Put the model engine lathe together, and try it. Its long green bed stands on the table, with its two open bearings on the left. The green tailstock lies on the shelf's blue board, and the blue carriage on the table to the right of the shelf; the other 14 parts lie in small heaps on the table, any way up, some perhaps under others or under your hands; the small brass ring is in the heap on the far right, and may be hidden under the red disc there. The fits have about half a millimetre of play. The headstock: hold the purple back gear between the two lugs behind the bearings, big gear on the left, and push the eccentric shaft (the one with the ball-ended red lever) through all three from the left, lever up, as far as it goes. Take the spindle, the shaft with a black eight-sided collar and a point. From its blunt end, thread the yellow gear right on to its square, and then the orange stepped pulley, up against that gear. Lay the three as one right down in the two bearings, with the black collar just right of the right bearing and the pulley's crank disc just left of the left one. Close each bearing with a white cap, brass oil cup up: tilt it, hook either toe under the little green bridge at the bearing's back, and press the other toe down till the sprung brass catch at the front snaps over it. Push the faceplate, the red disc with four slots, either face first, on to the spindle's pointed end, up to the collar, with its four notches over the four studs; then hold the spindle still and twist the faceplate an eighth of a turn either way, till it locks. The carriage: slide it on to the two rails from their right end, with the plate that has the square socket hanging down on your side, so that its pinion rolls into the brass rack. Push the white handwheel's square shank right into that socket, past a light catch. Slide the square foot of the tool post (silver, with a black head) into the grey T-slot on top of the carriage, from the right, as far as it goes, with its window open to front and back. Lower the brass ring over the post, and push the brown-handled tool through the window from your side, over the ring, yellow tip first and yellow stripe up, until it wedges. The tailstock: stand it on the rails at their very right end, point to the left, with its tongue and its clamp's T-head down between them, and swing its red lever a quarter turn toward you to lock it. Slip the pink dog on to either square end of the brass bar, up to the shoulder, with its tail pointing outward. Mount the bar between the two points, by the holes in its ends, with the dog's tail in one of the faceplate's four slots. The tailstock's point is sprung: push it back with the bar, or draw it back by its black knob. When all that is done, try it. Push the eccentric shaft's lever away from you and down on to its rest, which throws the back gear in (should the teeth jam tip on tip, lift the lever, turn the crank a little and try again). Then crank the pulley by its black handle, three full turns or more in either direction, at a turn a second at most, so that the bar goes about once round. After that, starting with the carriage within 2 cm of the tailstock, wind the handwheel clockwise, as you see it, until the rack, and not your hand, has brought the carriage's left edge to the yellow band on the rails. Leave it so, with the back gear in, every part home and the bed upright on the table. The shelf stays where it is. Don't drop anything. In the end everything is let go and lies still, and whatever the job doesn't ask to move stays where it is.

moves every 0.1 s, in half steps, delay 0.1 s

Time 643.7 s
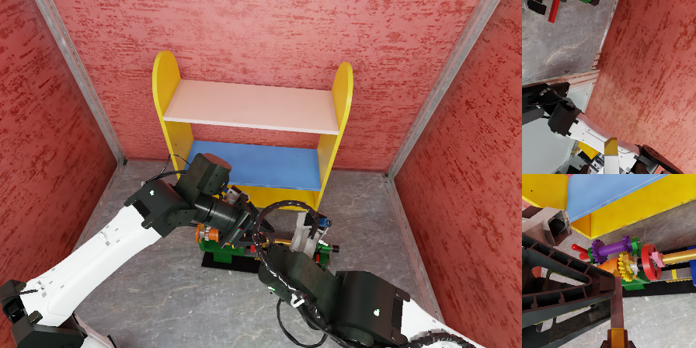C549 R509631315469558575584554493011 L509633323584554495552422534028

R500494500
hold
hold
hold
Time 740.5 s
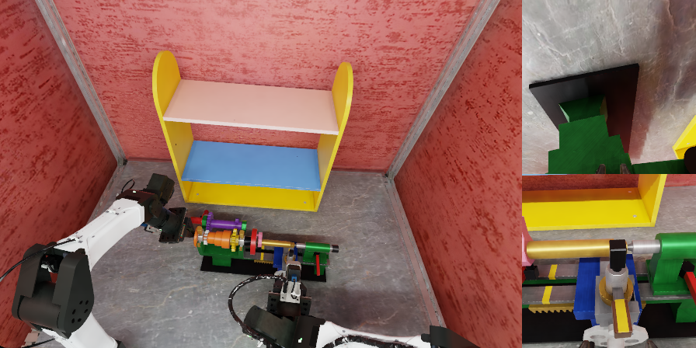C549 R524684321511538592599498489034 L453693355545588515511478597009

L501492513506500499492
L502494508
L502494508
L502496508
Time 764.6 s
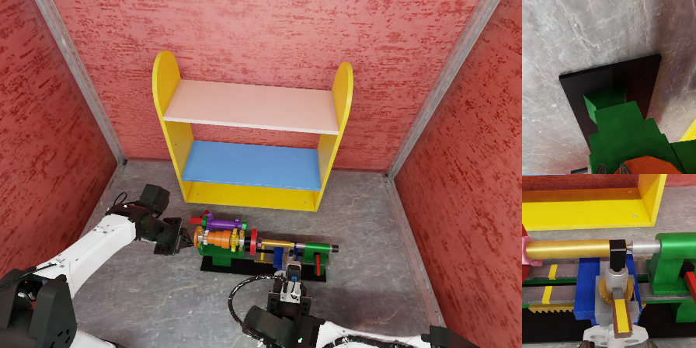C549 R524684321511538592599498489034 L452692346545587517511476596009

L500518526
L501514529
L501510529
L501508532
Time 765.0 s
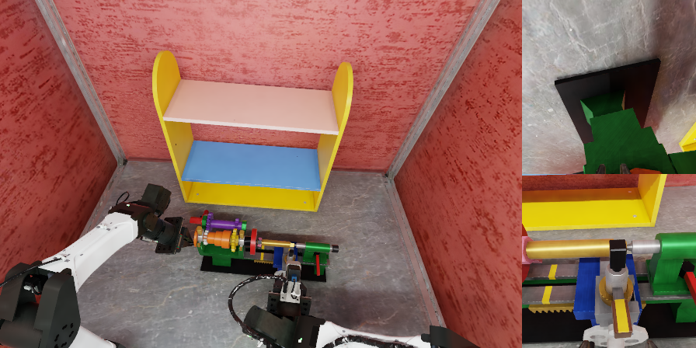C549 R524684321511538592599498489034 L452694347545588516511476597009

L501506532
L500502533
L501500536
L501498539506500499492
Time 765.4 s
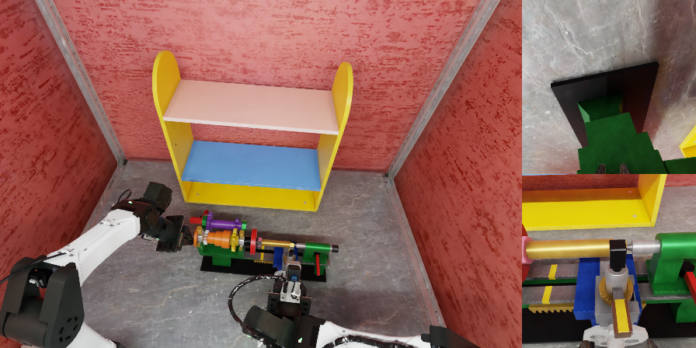C549 R524684321511538592599498489034 L452694348545588515511478597009

L502496542508500498492
L501494543508500498492
L501490546510500499492
L503488547511500498492
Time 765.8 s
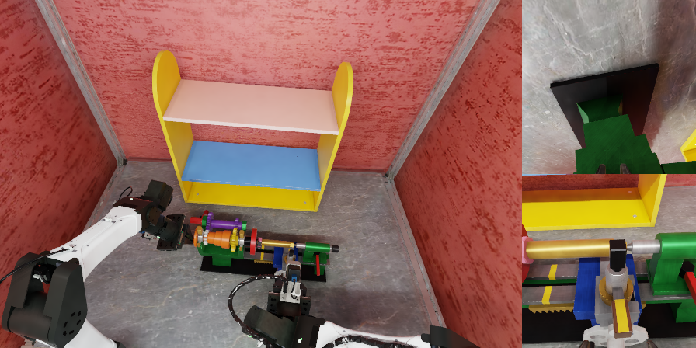C549 R524684321511538592599498489034 L452694349545589513511481597009

L502484549513500499492
L502482549514498497492
L502478549514498497492
L502478549517498496492
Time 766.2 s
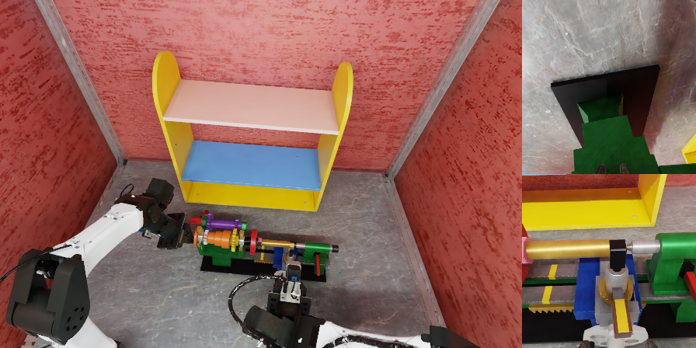C549 R524684321511538592599498489034 L452694349544589511511482598009

L502478549517498496492
L502478549517500496492
L502478549517500496492
L502478549518498497492
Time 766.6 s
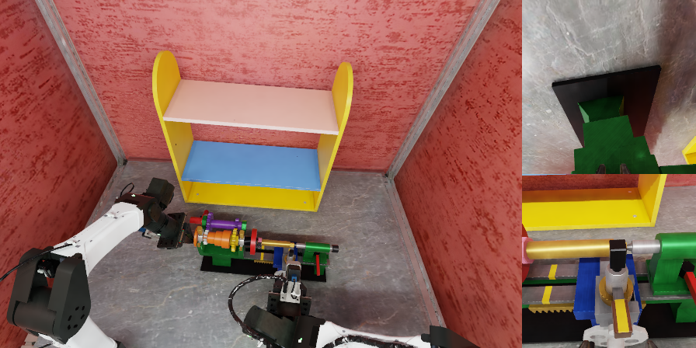C549 R524684321511538592599498489034 L452694349544589510511484598009

L502478549519500496492
L503478547519500496492
L504478545519500496492
L505478541519500496492
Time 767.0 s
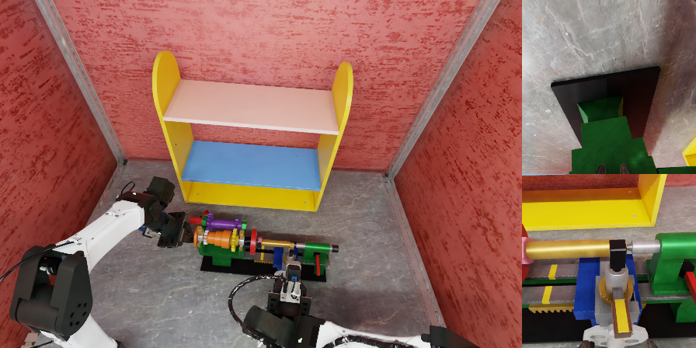C549 R524684321511538592599498489034 L453694351544589510511484598009

L504480534519500496492
L504480527517500496492
L502488511507500497492
L502504494
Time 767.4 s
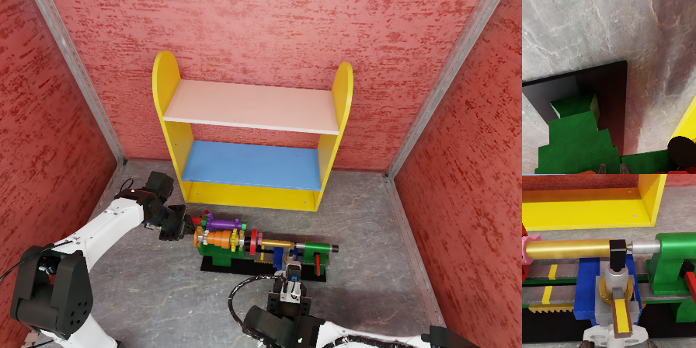C549 R524684321511538592599498489034 L453691356546587518511474596009

L501510491
L501510491
L501510491
L501510491
L500510493
L500508493
L500508493
L500508493
L500508493
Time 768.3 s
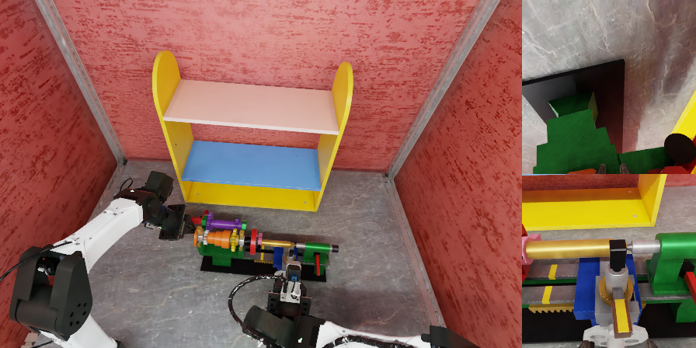C549 R524684321511538592599498489034 L453691356546587518511474596009

L500508493
L499506494
L499506494
L499506494
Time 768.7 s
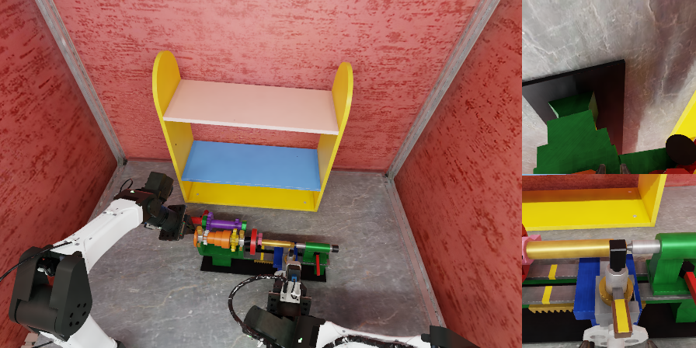C549 R524684321511538592599498489034 L453691356546587518511474596009

L499506494
L500496500
L501488506
L501484506
L501480506
L501476506
L502474504
L501474503
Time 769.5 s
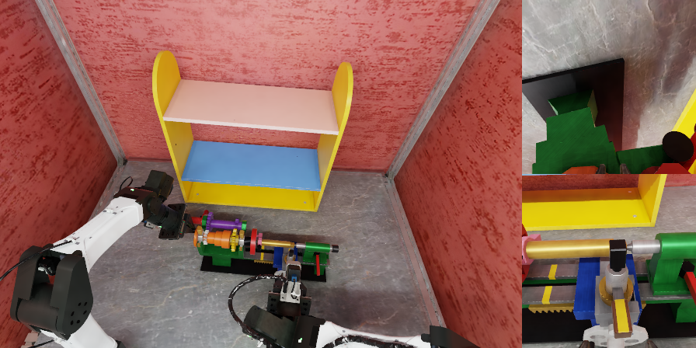C549 R524684321511538592599498489034 L453690356546587518511475596009

L502474501
L501474498
L500474496
L499472494
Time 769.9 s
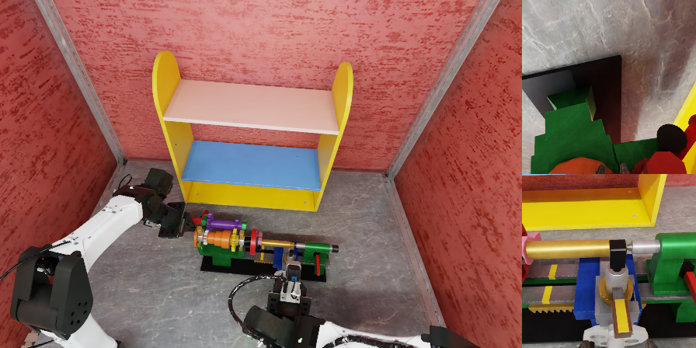C549 R524684321511538592599498489034 L453688357546587518511475596009

L500470493
L500468488
L500468486
L499466483
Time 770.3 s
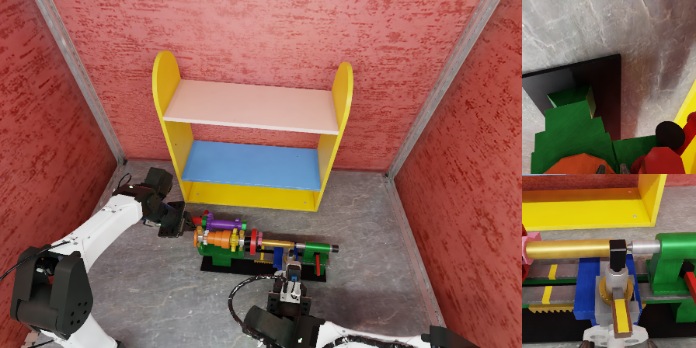C549 R524684321511538592599498489034 L453688357545587518511475596009

L499464480
L497462475
L497464472
L497470467
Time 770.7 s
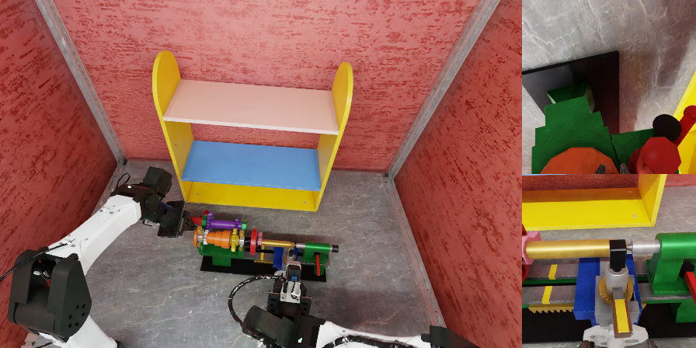C549 R524684321511538592599498489034 L453686356546587519511473596009

L498474466
L496480469
L497484472
L497488475
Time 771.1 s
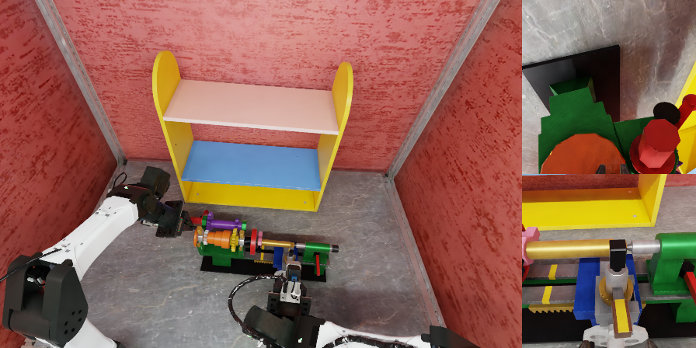C549 R524684321511538592599498489034 L453684355546587520511473596009

L499488476
L498488477
L498490477
L498494484
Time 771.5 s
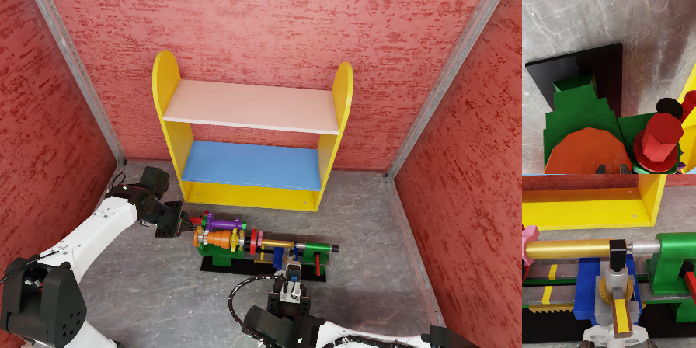C549 R524684321511538592599498489034 L453683353546587519511474596009

L499498490
hold
hold
hold
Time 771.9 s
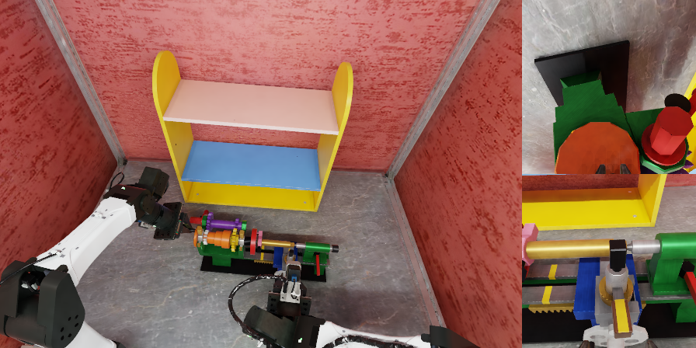C549 R524684321511538592599498489034 L453682352546587518510475596009

hold
hold
L499500502500500500527
L499500502500500500527
L501500503502500501520
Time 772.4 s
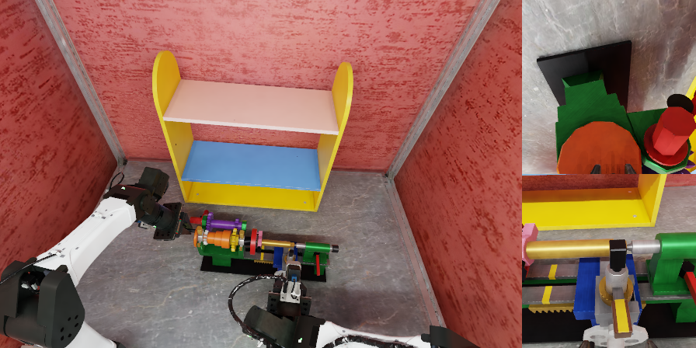C549 R524684321511538592599498489034 L453683351545588516510476597035

L501498506
L502498508
L500498507
L500498507
L500498507
L500498507
L501498506
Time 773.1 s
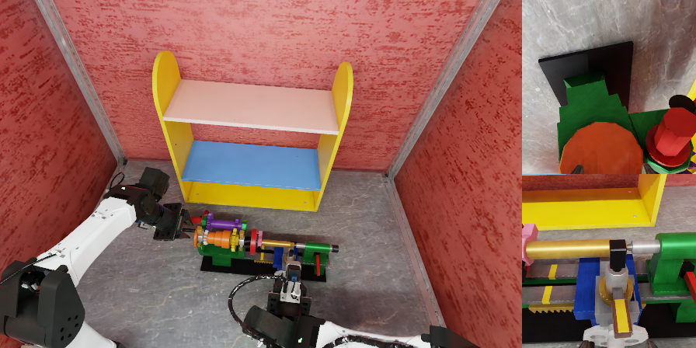C549 R524684321511538592599498489034 L453683351545588517511476596035

hold
hold
hold
hold
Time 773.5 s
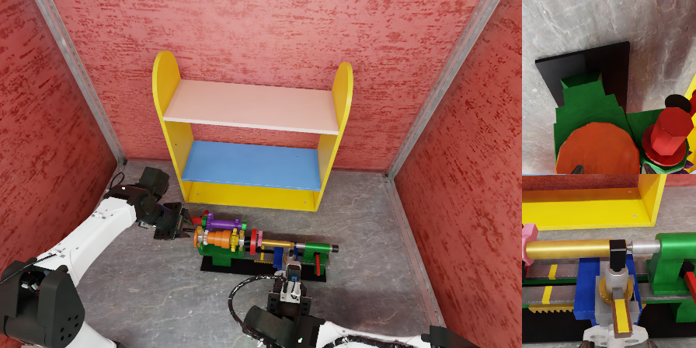C549 R524684321511538592599499488034 L453682352545587518511475596035

R500498493501500506500 L491484496
R497496486504500512500 L483468494
R478516474502494511500 L478460490
R463536465503488507500 L475460484
R459552464502486501500 L472468480
R463568476503492495500 L480484480491500499500
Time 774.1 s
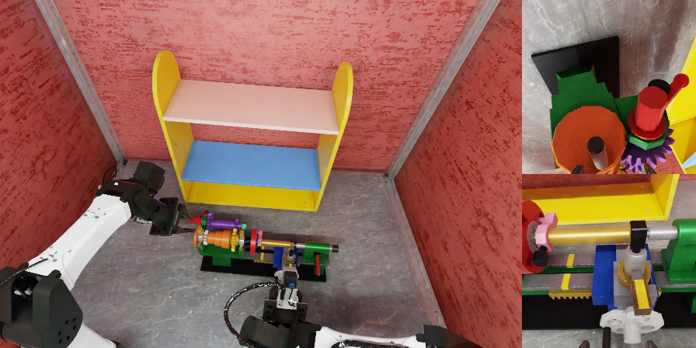C549 R519688316504539592600501496034 L451675352545587520511472595035

R468568491507498497500 L487494482491500499500
R472562499508502498500 L494502484492500497500
R478546500509504501500 L496502488494500498500
R492532505507506500500 L497502491
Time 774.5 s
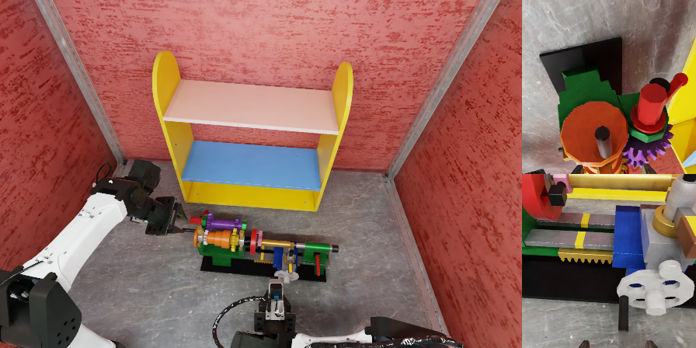C549 R514700315504539592600495498034 L449675351545587519511473596035

R505522508507506497500 L497500491
R511518509506506494500 L495500492
R512516510505506492500 L497500493
R515516510504506491500
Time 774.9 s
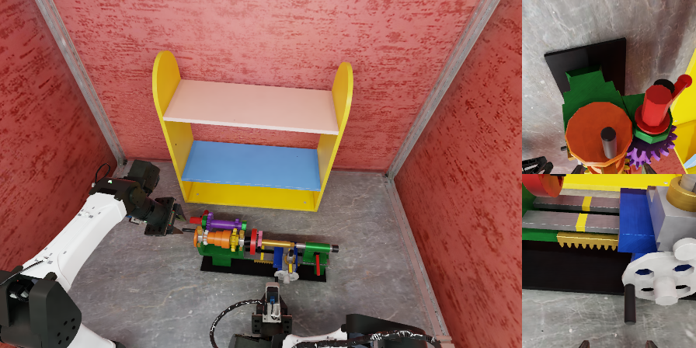C549 R514704315506539592600493497034 L449675350545588518511475596035

R518514509505506489500
R518512509504506491500
R516514508505506489500
R518512509504506491500
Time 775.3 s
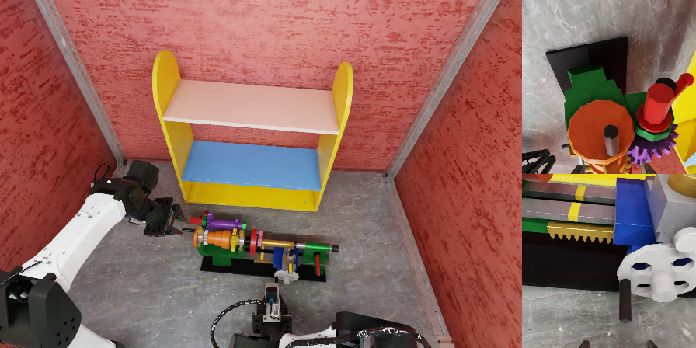C549 R516707316509539591599488495034 L449675350545587518511475596035

R515508507505506492500
R510500506505504496500
R508498505505504496500
R508496505507504497500
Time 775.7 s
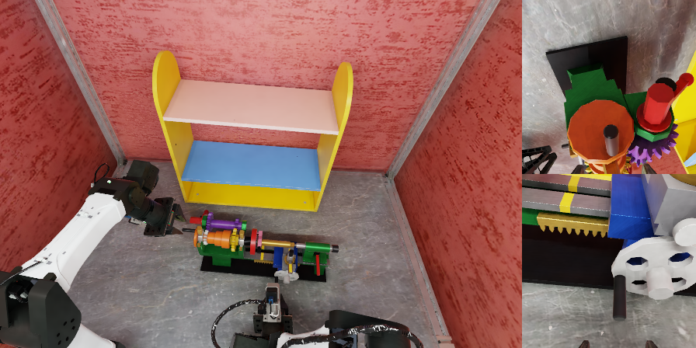C549 R517708316511540591599486495034 L449675350545587518511475596035

R508496505507504497500
R508496505505504496500
R507498504
R503498502
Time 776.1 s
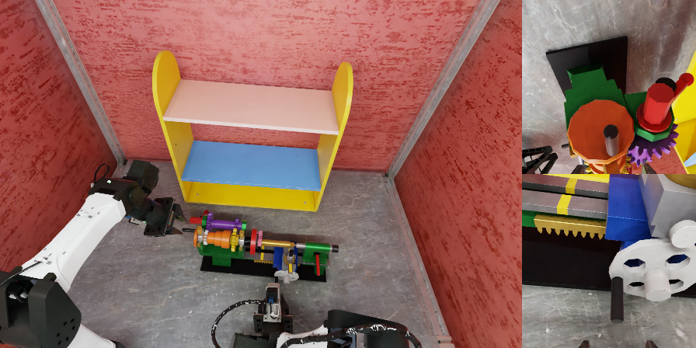C549 R517708317512538592599485493034 L449675350545587518511475596035

hold
hold
hold
hold
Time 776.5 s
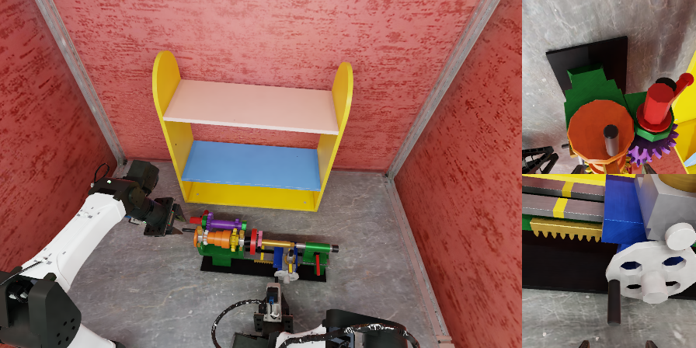C549 R517708317513537592599485492034 L449675350545587518511475596035

hold
hold
R480496509501494506500
R461494516503490509500
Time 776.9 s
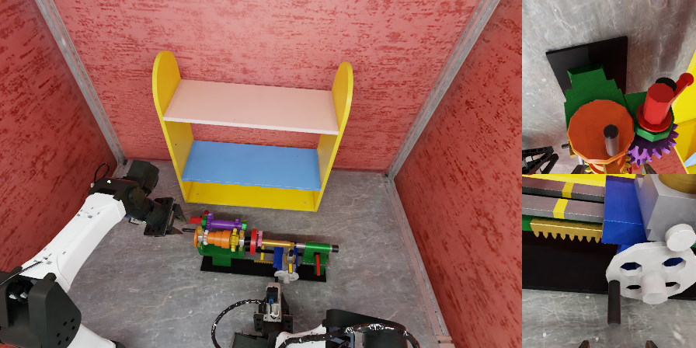C549 R517708317513537592599485492034 L449675350545587518511475596035

R463494517502490508500
R486502517500494504500
R508510517498500499500
R522518514496502495500
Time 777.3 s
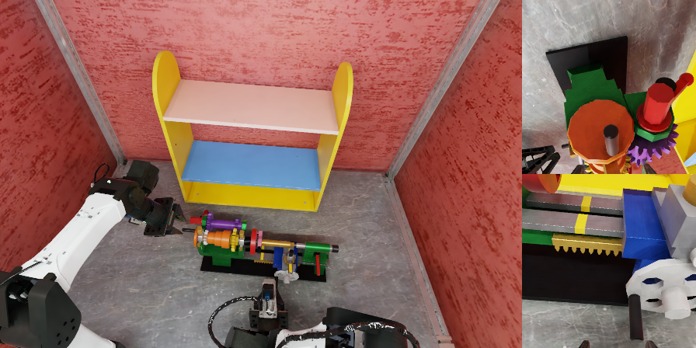C549 R514706320510535593599489493034 L449675350545587518511475596035

R524520511494502494500
R522520507494500494500
R517518504
R511520505
